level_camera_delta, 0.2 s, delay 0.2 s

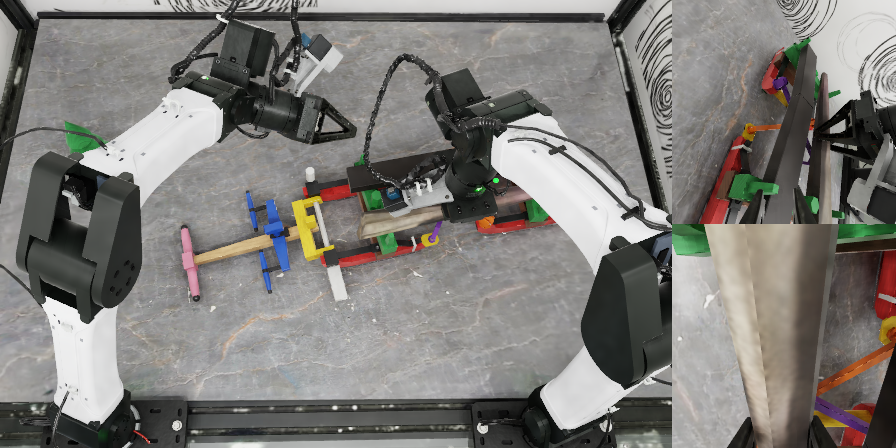R 185 755 320, 0 100 1, -21 -1 98, 32. L 26 705 422, 91 42 -2, 34 -75 -57, 17. Camera 853, 2 93 36, 100 -2 0

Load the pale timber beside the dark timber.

R500502500499500499523 L500500500
